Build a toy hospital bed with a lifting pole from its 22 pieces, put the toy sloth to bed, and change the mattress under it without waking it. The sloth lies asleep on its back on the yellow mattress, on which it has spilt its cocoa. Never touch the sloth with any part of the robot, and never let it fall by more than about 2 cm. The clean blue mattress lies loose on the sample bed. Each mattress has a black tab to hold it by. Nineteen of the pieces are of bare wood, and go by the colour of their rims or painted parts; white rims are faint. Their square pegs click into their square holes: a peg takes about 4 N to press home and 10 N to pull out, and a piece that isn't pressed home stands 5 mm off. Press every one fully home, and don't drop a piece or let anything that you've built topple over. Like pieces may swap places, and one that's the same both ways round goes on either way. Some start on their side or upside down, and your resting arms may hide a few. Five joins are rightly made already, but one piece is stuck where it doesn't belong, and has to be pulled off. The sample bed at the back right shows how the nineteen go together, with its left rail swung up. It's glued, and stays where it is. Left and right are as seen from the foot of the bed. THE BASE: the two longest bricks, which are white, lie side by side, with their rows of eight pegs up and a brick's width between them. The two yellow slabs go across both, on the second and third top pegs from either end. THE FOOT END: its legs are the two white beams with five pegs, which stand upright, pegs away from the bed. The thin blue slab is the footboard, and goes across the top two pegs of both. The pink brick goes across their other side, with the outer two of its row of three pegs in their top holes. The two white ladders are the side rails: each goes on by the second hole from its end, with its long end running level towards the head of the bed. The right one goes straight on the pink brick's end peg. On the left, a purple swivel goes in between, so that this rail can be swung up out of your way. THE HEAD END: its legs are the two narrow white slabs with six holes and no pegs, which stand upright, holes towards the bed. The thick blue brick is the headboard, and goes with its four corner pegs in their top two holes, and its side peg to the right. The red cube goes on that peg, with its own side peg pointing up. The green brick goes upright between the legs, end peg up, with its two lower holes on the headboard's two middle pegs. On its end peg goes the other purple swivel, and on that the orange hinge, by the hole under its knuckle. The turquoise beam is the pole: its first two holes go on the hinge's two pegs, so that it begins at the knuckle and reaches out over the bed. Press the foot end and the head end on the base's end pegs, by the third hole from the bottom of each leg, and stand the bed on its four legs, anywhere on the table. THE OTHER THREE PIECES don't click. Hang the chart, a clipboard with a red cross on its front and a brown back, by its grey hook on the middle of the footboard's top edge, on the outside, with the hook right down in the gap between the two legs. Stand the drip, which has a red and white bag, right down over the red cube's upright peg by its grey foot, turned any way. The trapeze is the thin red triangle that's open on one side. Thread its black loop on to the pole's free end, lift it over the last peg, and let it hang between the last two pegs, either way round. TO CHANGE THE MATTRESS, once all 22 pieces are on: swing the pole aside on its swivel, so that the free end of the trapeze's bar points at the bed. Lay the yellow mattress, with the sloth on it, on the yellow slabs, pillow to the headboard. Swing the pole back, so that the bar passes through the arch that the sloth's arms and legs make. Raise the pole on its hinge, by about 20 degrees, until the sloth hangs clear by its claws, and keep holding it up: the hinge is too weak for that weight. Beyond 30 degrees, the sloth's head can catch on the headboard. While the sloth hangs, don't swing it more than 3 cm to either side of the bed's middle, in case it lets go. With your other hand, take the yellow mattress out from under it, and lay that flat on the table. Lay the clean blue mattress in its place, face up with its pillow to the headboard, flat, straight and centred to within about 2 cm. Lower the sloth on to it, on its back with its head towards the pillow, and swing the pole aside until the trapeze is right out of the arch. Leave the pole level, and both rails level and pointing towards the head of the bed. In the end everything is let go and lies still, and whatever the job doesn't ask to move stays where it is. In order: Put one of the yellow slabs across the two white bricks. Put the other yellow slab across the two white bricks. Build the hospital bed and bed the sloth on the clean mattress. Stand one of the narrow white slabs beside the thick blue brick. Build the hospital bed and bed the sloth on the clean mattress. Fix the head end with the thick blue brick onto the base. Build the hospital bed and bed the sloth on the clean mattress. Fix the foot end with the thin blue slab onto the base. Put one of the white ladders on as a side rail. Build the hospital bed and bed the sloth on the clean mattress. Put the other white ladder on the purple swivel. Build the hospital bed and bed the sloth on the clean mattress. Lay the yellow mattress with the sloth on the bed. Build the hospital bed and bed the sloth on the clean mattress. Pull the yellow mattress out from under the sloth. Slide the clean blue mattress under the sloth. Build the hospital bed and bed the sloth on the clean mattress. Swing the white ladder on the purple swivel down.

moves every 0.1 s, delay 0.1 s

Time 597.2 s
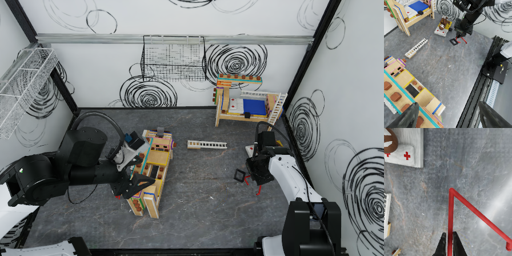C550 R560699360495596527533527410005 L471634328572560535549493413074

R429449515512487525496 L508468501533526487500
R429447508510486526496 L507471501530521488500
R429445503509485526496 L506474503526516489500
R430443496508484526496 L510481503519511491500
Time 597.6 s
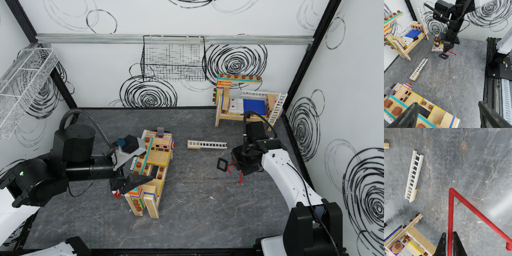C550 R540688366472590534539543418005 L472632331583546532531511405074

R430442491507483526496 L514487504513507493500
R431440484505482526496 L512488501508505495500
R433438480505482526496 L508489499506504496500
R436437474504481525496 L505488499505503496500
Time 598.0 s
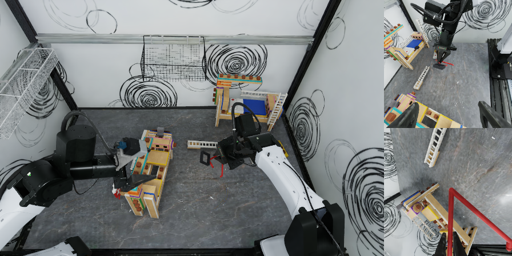C550 R521675365449580533541556428005 L475632332585542531526518405074

R439437469503480525496 L503488499505503496500
R445437466503480524496 L503488499504503496500
R450437464502480523496 L503489499504503496500
R458442464502482520496 L503489498504503496500
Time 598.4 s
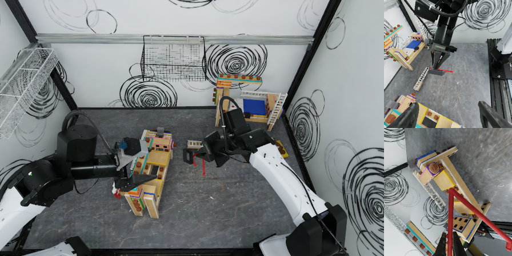C550 R504661358431568524542565436005 L475632332586541531526519405074

R464446465502483518496 L503489498504503496500
R471453466501485516496 L503489498504503496500
R475457468501486515496 L503489498504503496500
R483465475501490512496 L503489498504503496500
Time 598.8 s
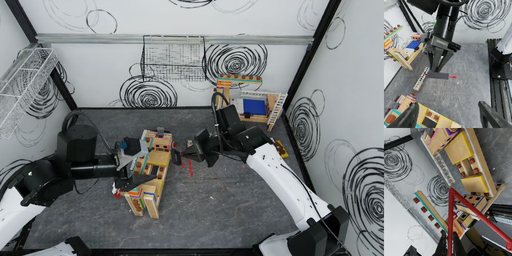C550 R493651351420559514542570442005 L475632332586541531526519405074

R490471481502493510496 L503489498504503496500
R494475487502495508496 L502490498504502497500
R496476488503495508496 L501493498503502498500
R496476489503495508496 L500495499
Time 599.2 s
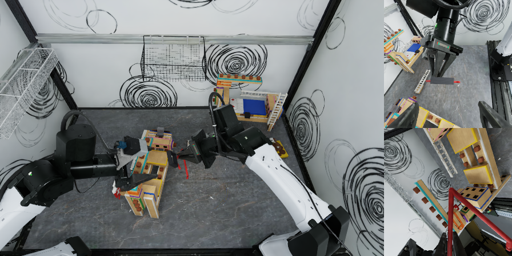C550 R491648348418557510542571443005 L476630332587539531525520405074

R496477489503495507496 L500496498
R496477489503496507496 L500496499
R496477490503496507496 L500496499
R496478490503496507496 L499497499
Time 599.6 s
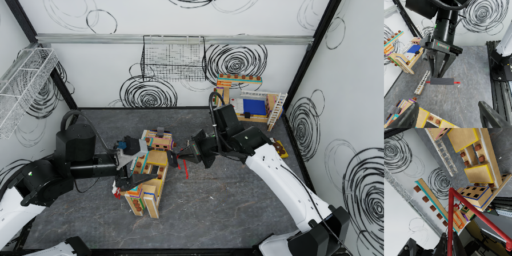C550 R491648348418556510542571443005 L476630332587538530524521405074

R496478490503496507496 L499497499
R496478490503496507496 L499497499
R496478490504496507496 L500497499
R496478490504496507496 L500497499
R496478490504496507496 L500497499
R496478490504496507496 L499497499
R496478490504496507496 L499497499
R497480491503496506496 L499497499
R497485494503497505496 L499497499
R497492498502498503496 L499497499
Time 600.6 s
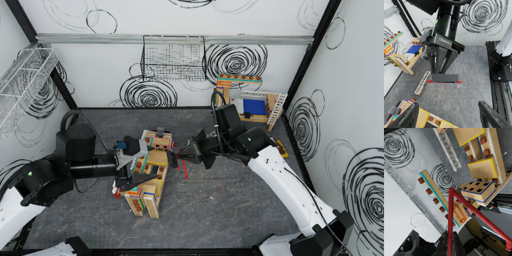C550 R491644346415553509540574445005 L476630332587538530524521405074

R498497500 L500497499
R498499500 L499497499
L499497499
L499497499
L499497499
L499497499
L507497503501500497500
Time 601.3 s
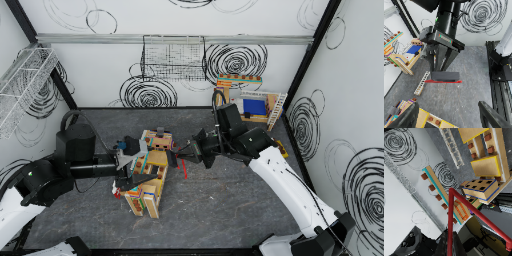C550 R490643345415551509539575446005 L476630332587538530523521405074

L515497507502500495500
L517500509501500495500
L517507510
L516510511
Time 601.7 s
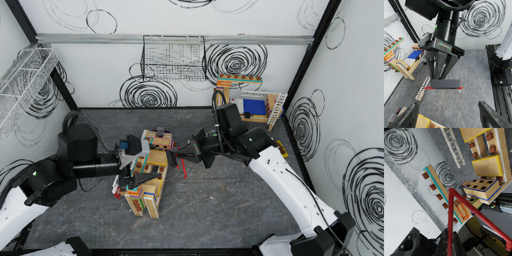C550 R490642345414551509539575447005 L479628333589534529522523405074

L515510510
L513509509498498500500
L510508508498497501500
L509508508497497501500
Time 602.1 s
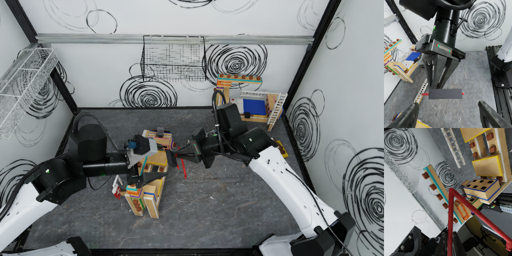C550 R490642345414551509539575447005 L483630334590533528522523405074

L509509507497498501500
L508509507497498501500
L508509506497498501500
L507509505497498501500
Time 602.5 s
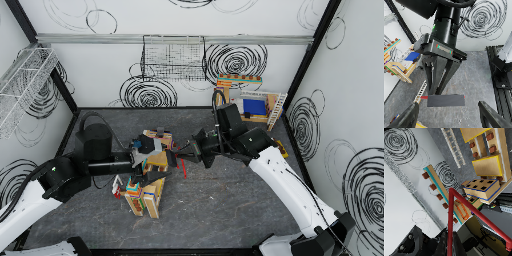C550 R490642345414551509539575447005 L485631335590533528521522405074

L506509505497498501500
L504508505498497501500
L503508505498497502500
L502508504497497502500
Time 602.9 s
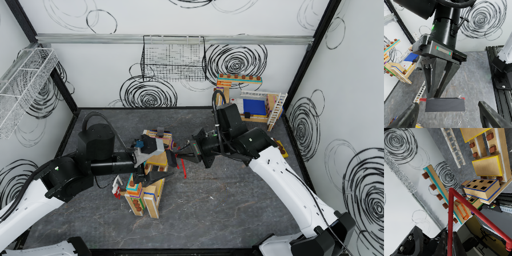C550 R490642345414551509539575447005 L486631335590533528521522405074

L502508505497498501500
L502508504497498501500
L502508504497498501500
L502508504497498501500
L502508504497498501500
L502508504497498502500
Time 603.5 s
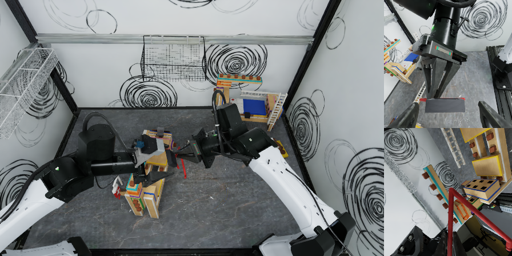C550 R490642345414551509539575447005 L486631335590533528521522405074

L501507504498498502500
L501505503
L500503501
L500502501
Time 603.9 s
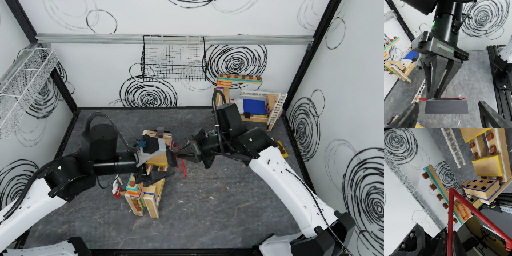C550 R490642345414551509539575447005 L487633336589534529522521405074

L500502501
L500502500
L500502500
L500502501
L500502501
L500502500
L500502501
L500502501
L500502500
L500502500
L500502500
L500502501499499500460
L500502501499499500460
L500502500499499500460
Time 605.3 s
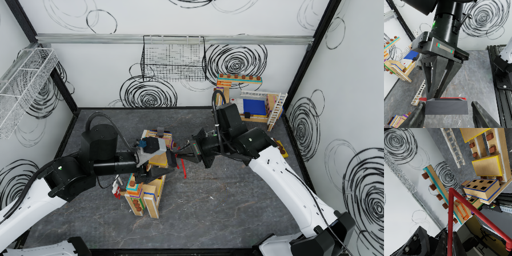C550 R490642346414551509539575447005 L487633336589535529522521405050

L500502501499499500460
L499502501499499501460
L500501501499499500460
hold
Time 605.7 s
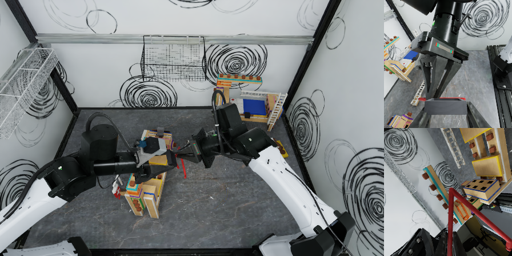C550 R490642346414551509539575447005 L487633336589535529522521405042

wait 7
R500500500500500500532
R500500500500500500532
R500500500500500500523
hold
hold
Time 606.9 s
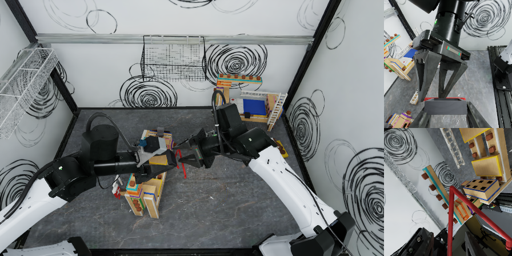C550 R490642346414551508539575447036 L487633336589535529524519405042

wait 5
R505498497499499499500
R510497494498498499500
R516493491498498499500
R521486489499497499500
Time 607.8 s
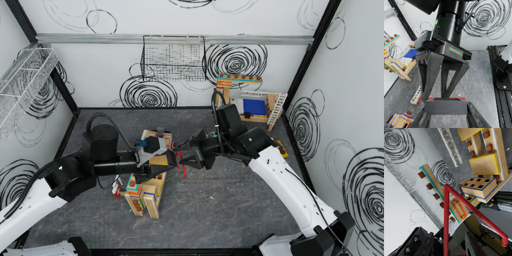C550 R491643344415552506541573446036 L487633336589535529524520405042

R523475492504496501500 L499501500500500501490
R523468493509493503500 L498502500499499501490
R516464504516489505500 L497503509495495503490
R510464514520485506500 L495504517492490505490
